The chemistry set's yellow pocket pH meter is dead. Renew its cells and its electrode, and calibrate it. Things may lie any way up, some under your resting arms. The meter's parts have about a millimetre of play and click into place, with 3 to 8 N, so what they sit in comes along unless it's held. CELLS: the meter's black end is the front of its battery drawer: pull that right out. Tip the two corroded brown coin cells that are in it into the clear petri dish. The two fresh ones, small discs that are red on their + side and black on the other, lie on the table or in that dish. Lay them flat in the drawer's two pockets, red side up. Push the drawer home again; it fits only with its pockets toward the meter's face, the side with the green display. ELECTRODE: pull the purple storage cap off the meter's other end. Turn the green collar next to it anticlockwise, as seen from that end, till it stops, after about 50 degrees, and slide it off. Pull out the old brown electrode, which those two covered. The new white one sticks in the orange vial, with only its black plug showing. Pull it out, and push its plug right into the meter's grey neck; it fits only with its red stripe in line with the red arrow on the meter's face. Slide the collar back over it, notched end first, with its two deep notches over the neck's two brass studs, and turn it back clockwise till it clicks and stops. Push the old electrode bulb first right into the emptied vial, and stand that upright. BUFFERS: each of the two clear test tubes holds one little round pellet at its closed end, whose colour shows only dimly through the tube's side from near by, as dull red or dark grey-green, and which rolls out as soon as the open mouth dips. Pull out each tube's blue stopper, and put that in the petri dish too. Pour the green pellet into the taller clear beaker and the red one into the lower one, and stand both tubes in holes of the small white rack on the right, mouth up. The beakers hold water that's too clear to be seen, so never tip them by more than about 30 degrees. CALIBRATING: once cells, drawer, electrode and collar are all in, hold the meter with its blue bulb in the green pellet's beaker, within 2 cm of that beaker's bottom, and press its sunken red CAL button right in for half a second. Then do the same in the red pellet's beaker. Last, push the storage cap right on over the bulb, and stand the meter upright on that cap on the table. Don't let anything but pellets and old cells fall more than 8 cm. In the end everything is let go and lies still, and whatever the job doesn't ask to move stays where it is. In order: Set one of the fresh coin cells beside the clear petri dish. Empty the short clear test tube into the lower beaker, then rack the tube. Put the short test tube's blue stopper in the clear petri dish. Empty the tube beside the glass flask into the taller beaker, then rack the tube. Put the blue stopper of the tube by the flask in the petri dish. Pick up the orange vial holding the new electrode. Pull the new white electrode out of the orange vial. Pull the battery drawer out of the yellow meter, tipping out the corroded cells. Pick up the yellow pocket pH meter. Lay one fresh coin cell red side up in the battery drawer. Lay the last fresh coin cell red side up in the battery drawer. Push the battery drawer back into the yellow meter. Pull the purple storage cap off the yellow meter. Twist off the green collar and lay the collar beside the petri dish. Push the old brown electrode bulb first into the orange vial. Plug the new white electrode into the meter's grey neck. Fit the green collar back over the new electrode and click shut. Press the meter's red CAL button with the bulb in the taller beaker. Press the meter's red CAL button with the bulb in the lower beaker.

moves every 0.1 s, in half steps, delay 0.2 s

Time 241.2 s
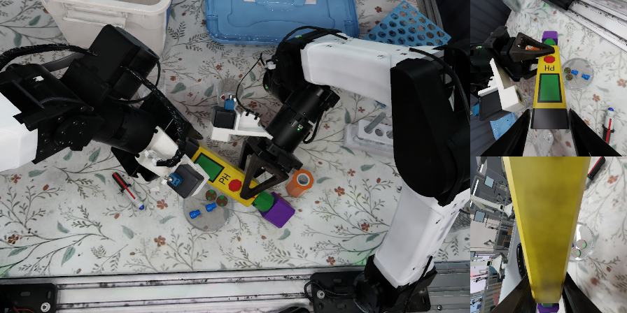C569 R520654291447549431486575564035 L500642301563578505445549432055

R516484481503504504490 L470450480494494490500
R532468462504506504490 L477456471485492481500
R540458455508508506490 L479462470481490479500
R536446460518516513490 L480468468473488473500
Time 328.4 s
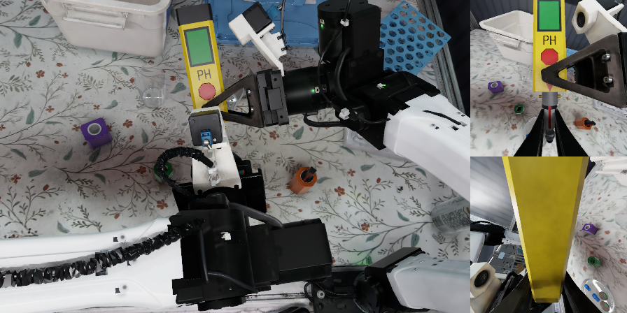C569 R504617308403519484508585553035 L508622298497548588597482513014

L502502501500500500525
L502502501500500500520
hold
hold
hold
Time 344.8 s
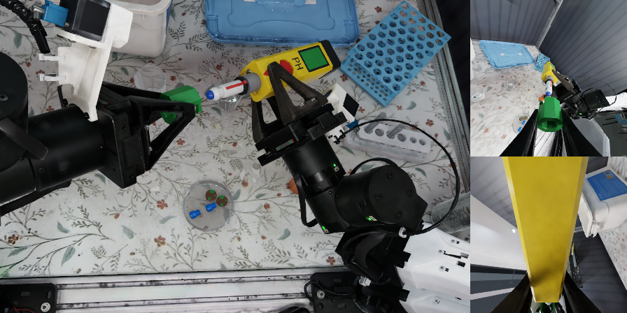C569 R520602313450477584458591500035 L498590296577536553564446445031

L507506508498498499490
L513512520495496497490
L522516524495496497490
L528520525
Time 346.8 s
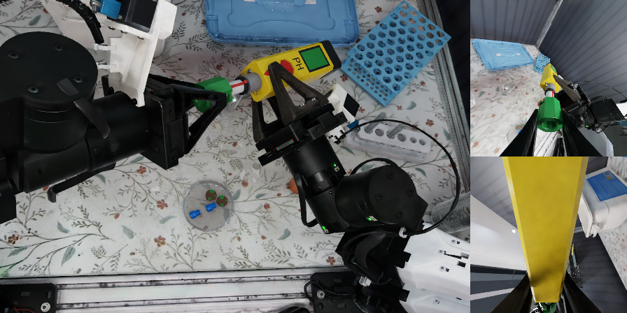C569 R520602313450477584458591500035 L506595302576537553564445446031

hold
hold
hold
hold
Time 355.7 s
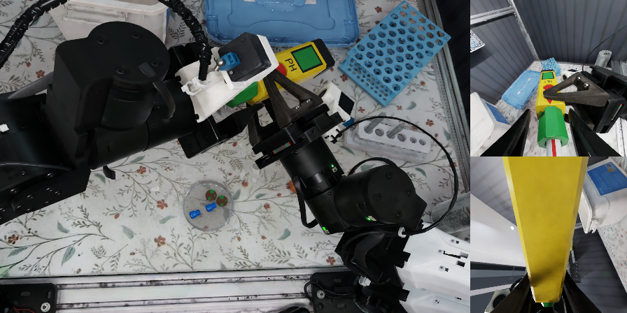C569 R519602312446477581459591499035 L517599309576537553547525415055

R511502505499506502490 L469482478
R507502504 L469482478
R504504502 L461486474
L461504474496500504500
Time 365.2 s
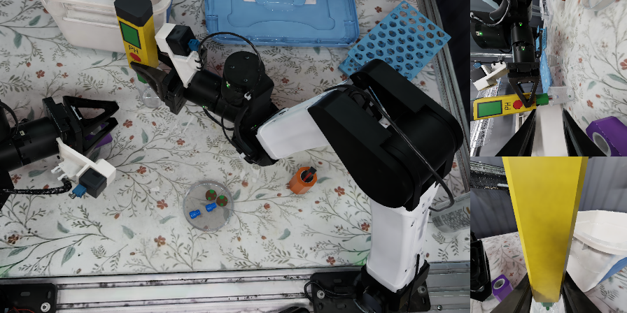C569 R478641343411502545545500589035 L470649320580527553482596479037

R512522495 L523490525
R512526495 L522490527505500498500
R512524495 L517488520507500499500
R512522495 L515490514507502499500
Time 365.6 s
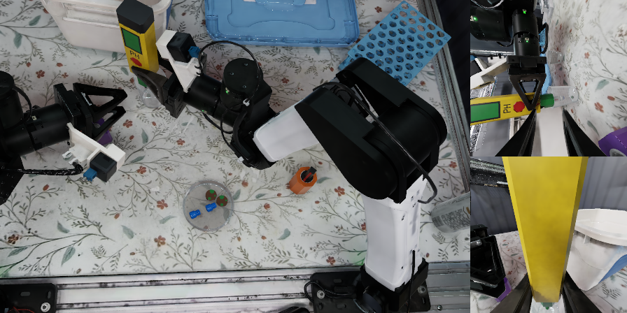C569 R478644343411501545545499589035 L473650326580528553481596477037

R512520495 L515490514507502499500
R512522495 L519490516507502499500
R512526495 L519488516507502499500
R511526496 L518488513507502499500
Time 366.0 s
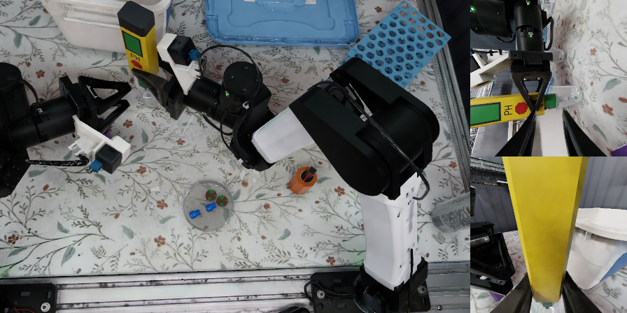C569 R478646343411500545545499589035 L474650329580528553481596477037

R511526496 L517488515505502498500
R511520496 L513490509505502498500
R511514496 L512490504505502498500
R511510496 L510492498505504498500
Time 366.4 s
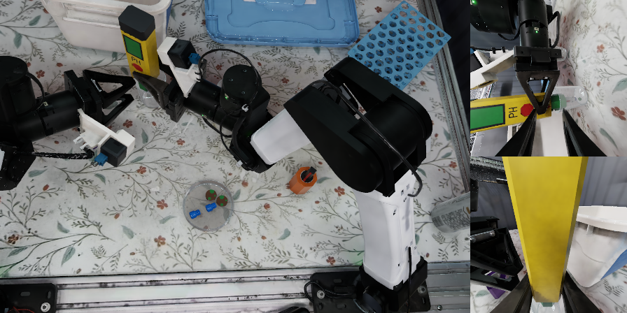C569 R478648343411501545545499589035 L475650332580528554481596478037

R511510496 L510492498505504498500
R511512496 L510490498505504498500
R508510497 L510488498507504499500
R504506497 L510488498505504498500
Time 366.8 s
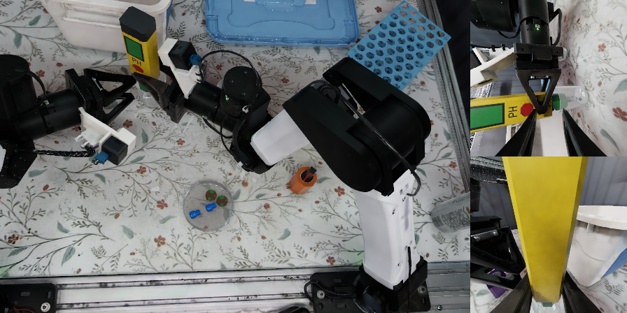C569 R478648343411501545545500589035 L475650332579528554482596477037

R503502499 L508490497
L505494498
L503496499
hold
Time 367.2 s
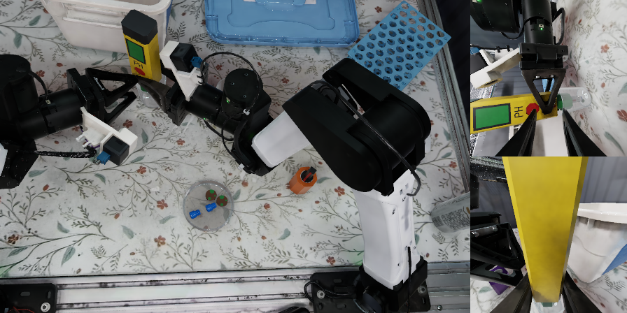C569 R478649342411502545545501589035 L476649332580527553482596479037

hold
hold
hold
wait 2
L504500506
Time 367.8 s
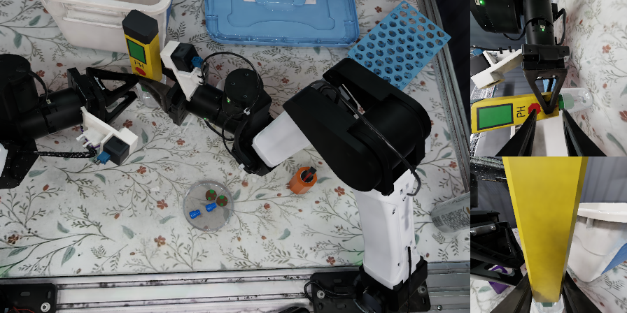C569 R479649342411502545545501589035 L477649332581526553482596480037

L507500513496498503500
R496500494503498499490 L508502515
R492500489 L506508514495498502500
R487500482503492499490 L501516512492496503500
R485500477503490499490 L501520512492496503500
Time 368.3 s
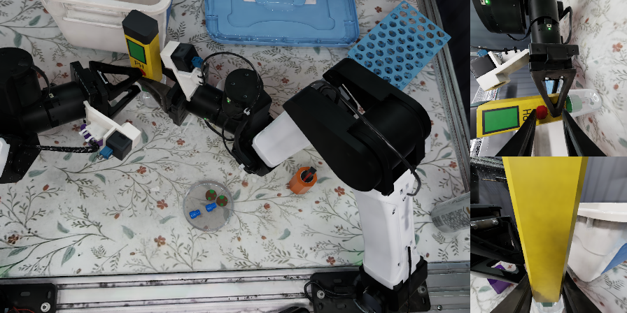C569 R479649342411502545545501589035 L478646334581524553482597483037

R484500474503488499490 L499516511494496504500
R479500470503484499490 L499512511495494502500
R478500464503482499490 L498510513495494502500
R473500460503480499490 L497510514495494502500
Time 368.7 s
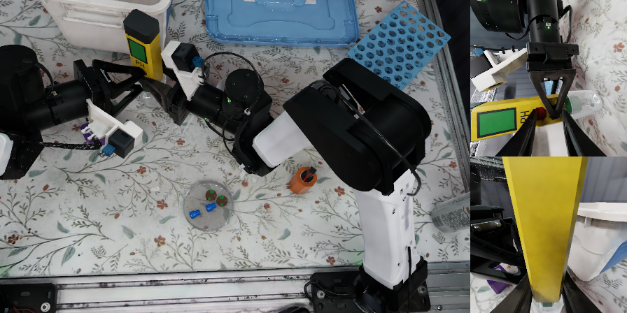C569 R479649343411502546546501589035 L479647335582525552482597481037

R471500454503478499490 L498510517496494503500
R470500452503476499490 L498508517496494503500
R470500452503476499490 L498508517496492503500
R469500451503476499490 L496508516498492504500
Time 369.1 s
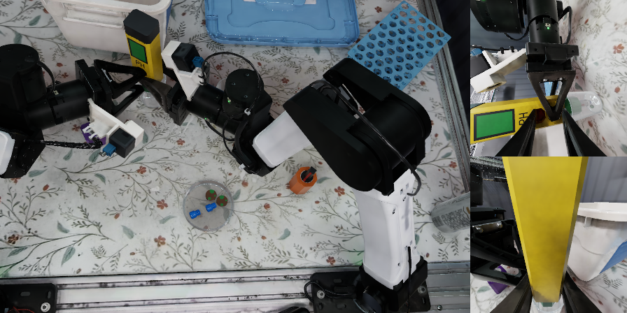C569 R479650343411502546546501589035 L480648335582525551482596481037

R469498451503476499490 L495508515498492504500
R469498451503476499490 L495506515498492504500
R469498451503476499490 L495506515498492504500
R469498451503476499490 L496506513498492504500
R469498451503476499490 L496506513499494502500
R469498451503476499490 L496506513499494502500
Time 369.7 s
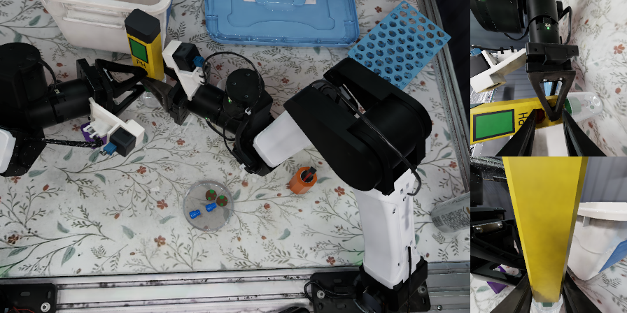C569 R480650343411502546546501589035 L480648335582526550482596480037

R469498451503476499490 L496504513499494502500
R467496450504474500490 L494502513501492503500
R467496450504474500490 L494500513501492503500
R467496450504474500490 L494500513501492503500
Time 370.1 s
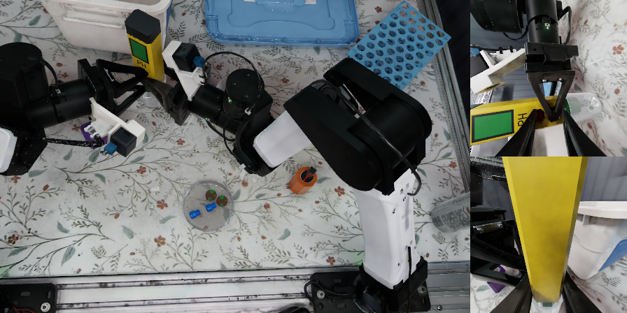C569 R480650343411503546546501589035 L480649335582526550482596479037

R464494446504472502490 L486500511500488504500
R461490443504470502490 L478502509500486504500
R473492460504478502490 L473502500500486504500
R482492478504486502490 L470502492500488504500
R490464488502492501490 L463502466500490504500
R499438502502500501490 L458500446501492503500
R498440504 L463502453501494503500
R503418508 L477500471
R503416508 L487502487
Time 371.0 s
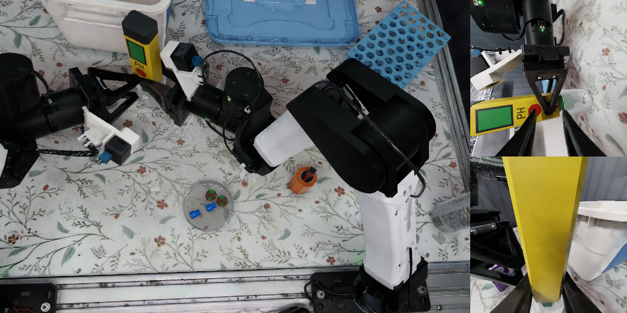C569 R479648342410503544544502590035 L477649331580528553482596478037

R503410508 L488504488
R503400508 L488502488
R524410510499506497490 L509498464502504496500
R545422513498508495490 L530492444504508491500
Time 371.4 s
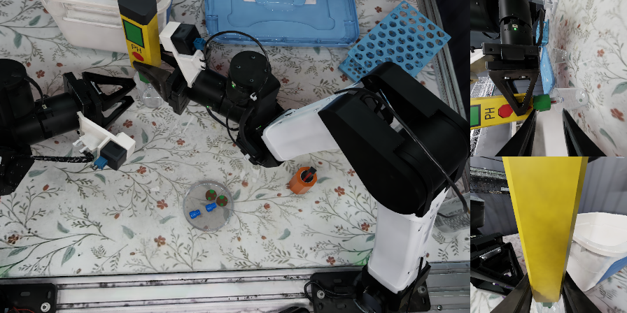C569 R479636342410501544544501590035 L476648329580528554482596478037

R563434513496510494490 L550484431505510485500
R558460513495508493490 L546478449507508486500
R566476511494508490490 L555472480506506487500
R572482507493508487490 L564472505505504489500
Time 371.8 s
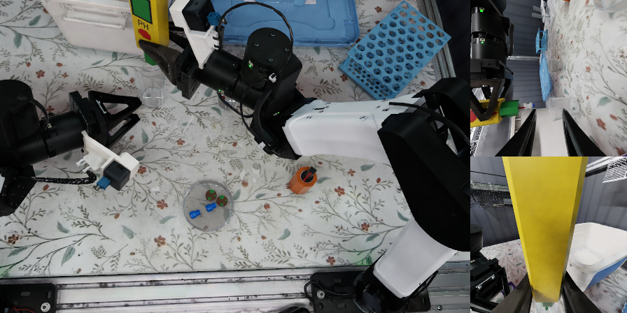C569 R484623342411500546546500589035 L480650321583526550483596478037

R583480503493508487490 L580480511503508490500
R591476505496510489490 L585494518498504495500
R591484505496508489490 L585504518496502498500
R588500503495506488490 L581508516497500501500
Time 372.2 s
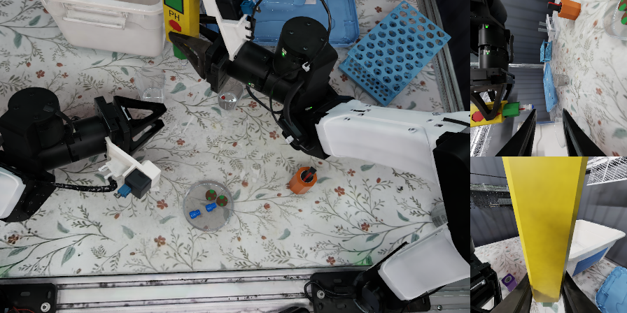C569 R496619343413504549549501587035 L491647319586522545485597481037

R561508499495504488490 L555510514
R547518496496502491490 L525510512495494502500
R540524495496502491490 L504510509495494502500
R539526497496500494490 L502508505496496500500
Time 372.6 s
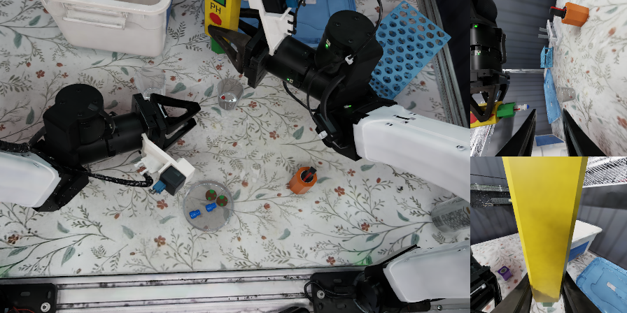C569 R508618345416507553554500584035 L502648320588522543485597482037

R539518502498504495490 L505506503
R524510501 L505504503
R513508497 L505502503
R507506499 L504500500
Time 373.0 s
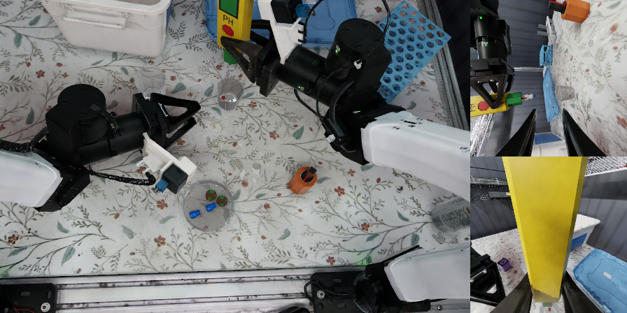C569 R513623344416512554554502584035 L502649321587523544484597480037

R508506502
R506510505
R506516505
R506516505
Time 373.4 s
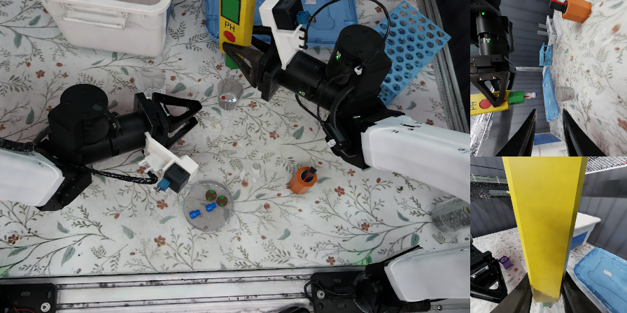C569 R514624343416511553554501584035 L503649321587523544485597479037

R506510505
R505502507
R505500507
R505502507
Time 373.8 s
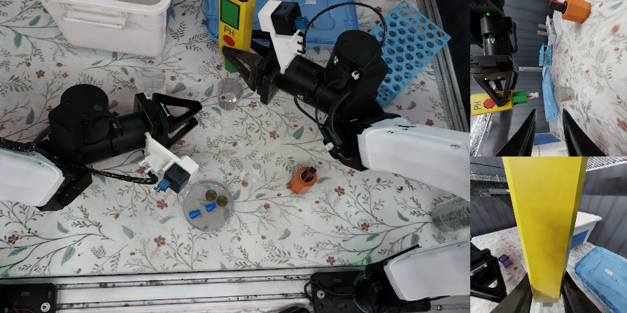C569 R514627343416511553554501584035 L503649321587523544485597479037

R505504507
R505502507
R506502505
R504500504
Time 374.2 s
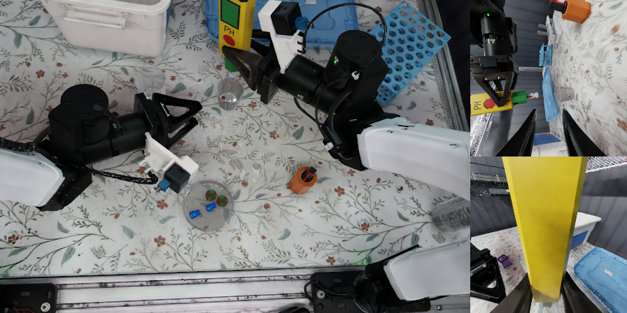C569 R514627343416511553554500584035 L503649321587523544485597479037

hold
hold
hold
hold
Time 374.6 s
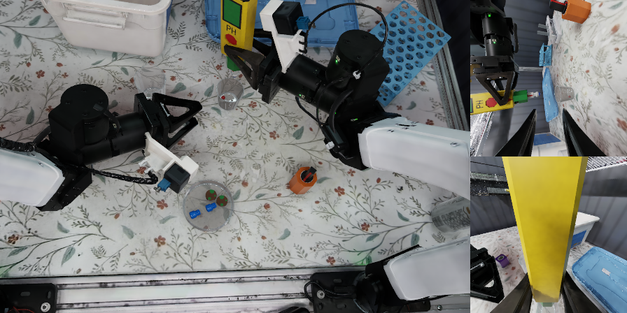C569 R515627344417511554554500584035 L503649321587523544485597479037

hold
R496518498497498501490
R496536496
R496550496
R499552493
R499544493
R498534495504498504490
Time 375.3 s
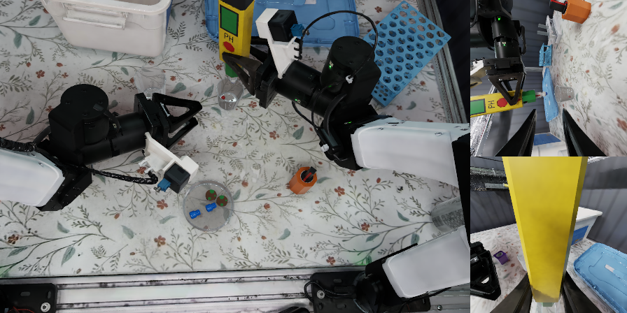C569 R514634344417513553554501584035 L503649321587523544485597479037

R498526495506498505490
R498524495506500505490
R501522494504500504490 L513500518
R501520494 L525500535
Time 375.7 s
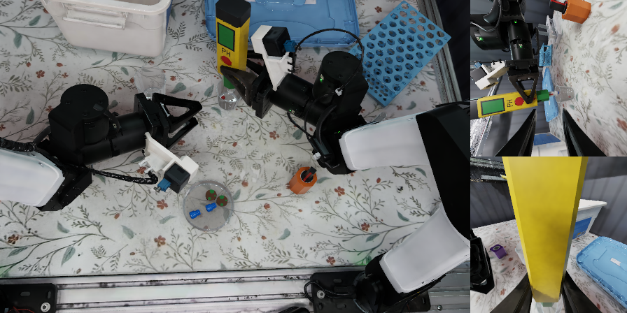C569 R514642344416514553554502584035 L503649321587523544485597479037

R500512496 L525498535
R500510496 L522498533
R500508496 L518506527
R501512494 L517510529
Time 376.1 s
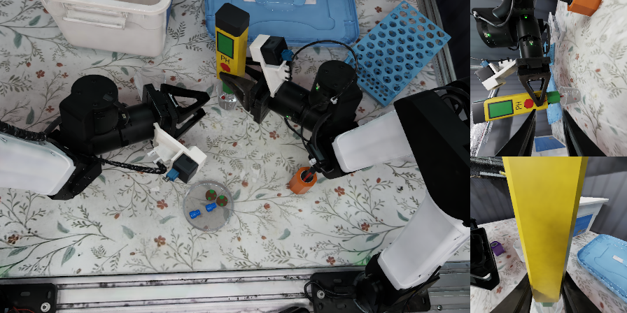C569 R514646344416513553554501584035 L506648326587521545486597481037

R501508494 L511512519496500504500
R502508492 L508512515494500504500
R500508491 L506512514494500504500
R500512491 L509512518496500504500
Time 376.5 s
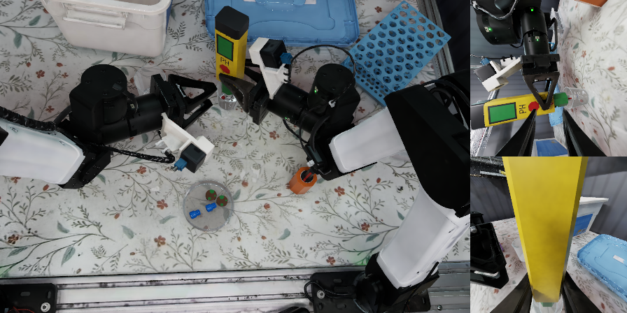C569 R514647344416512554554500584035 L509647329587521545486597482037

R502514492 L510510516496500504500
R501512494 L510510516496500504500
R499510493 L508512515496500504500
R501508494 L505512512496500504500
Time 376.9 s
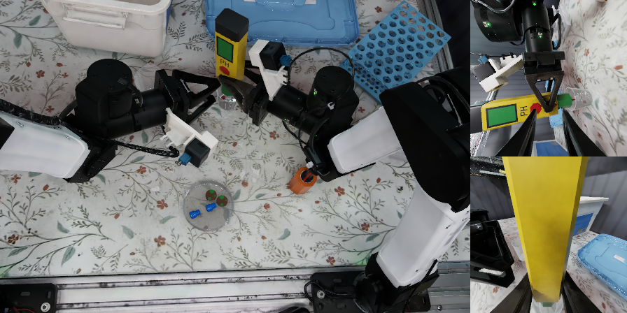C569 R514649344416512554554500584035 L510647332587521545486597481037

R501504494 L502512505496500504500
R500502491 L500512504
R502502492 L500510504
R502502492 L501510503
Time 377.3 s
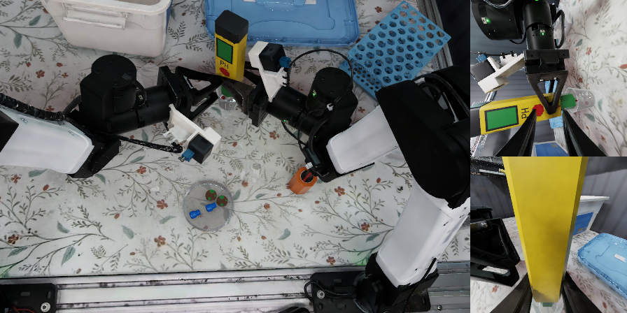C569 R514649344416512554554500584035 L511647333587521545486597481037

R501502494 L501508503
L499508502
L499506502
L499504502
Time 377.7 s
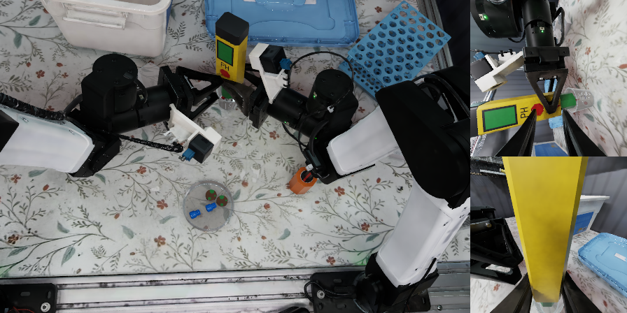C569 R514650344416512553554501584035 L511648333587522544485597480037

hold
hold
hold
hold
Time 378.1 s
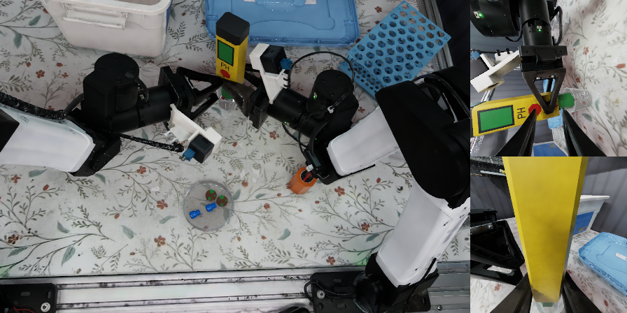C569 R514650344416511553554501584035 L511649333587524544484597479037

L502500510498498499500
L505500518496498500500
R496500496501498498490 L506500519
R493500492500496500490 L505500516
R488502488500492500490 L505504512
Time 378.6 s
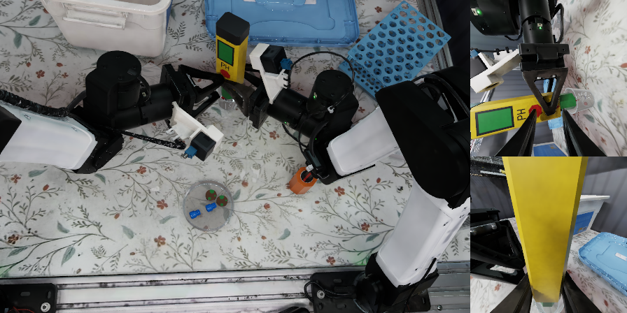C569 R515650343416511553554501584035 L512648335587524544484597479037

R486500484500490500490 L504506509
R487502482500488500490 L503506508
R482502478500486500490 L502502510
R478502471500482500490 L503500513
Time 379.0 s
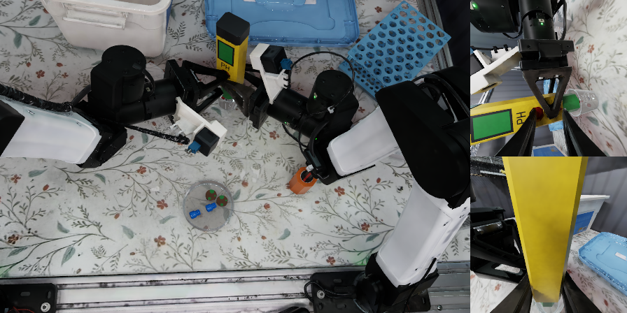C569 R515650343416512553554502584035 L513649336587524543484596479037

R478502469500482500490 L504500511
R473502464500480500490 L503500513
R470502461500476500490 L502500514
R470500462502476501490 L502498514
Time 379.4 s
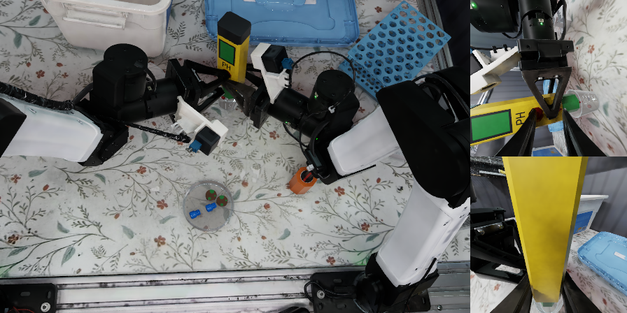C569 R515650344417512554554502584035 L514649336587524543484596479037

R470500462502476501490 L502498514
R468500462502476501490 L500498513
R468498462502476501490 L500496513
R468496462502476501490 L500496513
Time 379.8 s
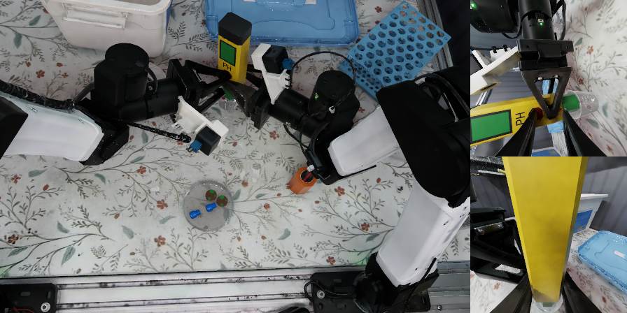C569 R515650344417512554555502584035 L514649336587525542483596478037

R468496462502476501490 L500496513
R468496462502476501490 L500496513
R468496462502476501490 L500496513
R468496462502476501490 L500496513
R468496462502476501490 L500496513
R468496462502476501490 L500496513
R468496462502476501490 L500494513
R465494458504474502490 L496492513499494497500
R460492455504472500490 L491490513499492497500
R471492468504480500490 L487492505499492497500
R480492481504486500490 L483492494499492497500
R487464489504492500490 L471494472498494499500
R494436499503498499490 L461492454
R498430504 L464480460
R502410510506504501490 L477478475503498495500
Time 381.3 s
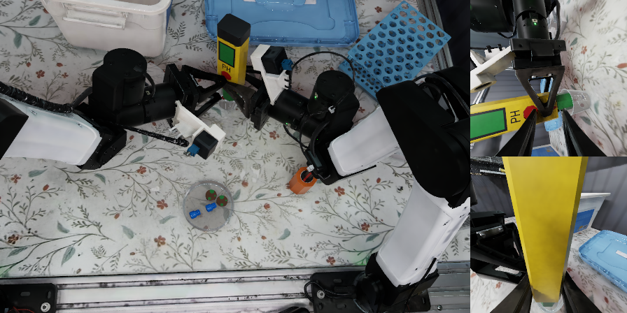C569 R515650343416513552553503585035 L512651334586527543482595476037

R501420512 L489470495506498492500
R501444512495504497490 L495470497508498493500
R481442511500500496490 L475466483507490499500
R460446509504496493490 L455464469506480505500
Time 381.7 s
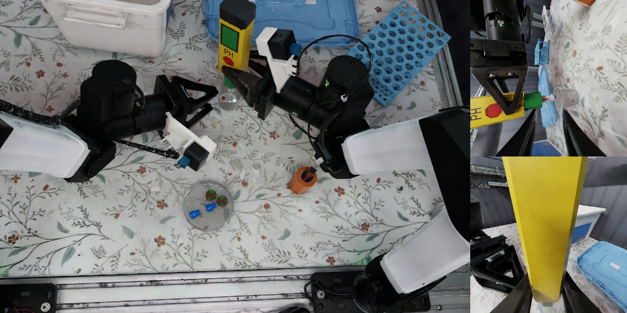C569 R515637342415509552553500585035 L509652330586528543481595475037

R444440505506492492490 L442460460506474510500
R433432505513488491490 L435462456506470514500
R432430506515488492490 L430474452502468519500
R434436507515490492490 L425486449500466522500
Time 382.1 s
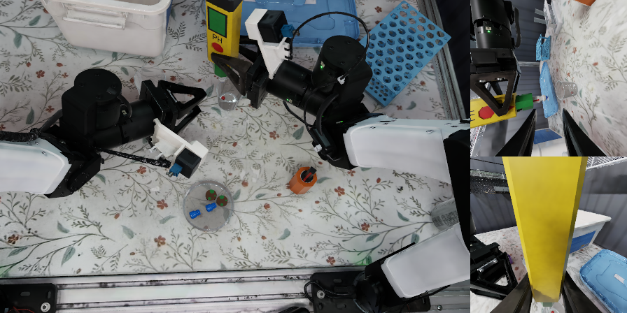C569 R508629343413510548548499587035 L503647326581529550481595476037

R431448504513490493490 L420492449499466524500
R428460502511490492490 L418500446496466525500
R423470502510488494490 L412506443496466527500
R444486505505494494490 L431516459493474523500
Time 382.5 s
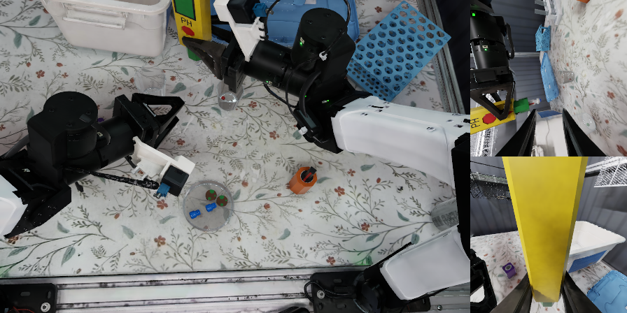C569 R497619342409507541540492591035 L494641318571533562477594476037

R445496499503494495490 L428522460492474525500
R436498493502494496490 L423528457492472530500
R421494488503492499490 L412522443493470532500
R441490493 L431520459495476524500
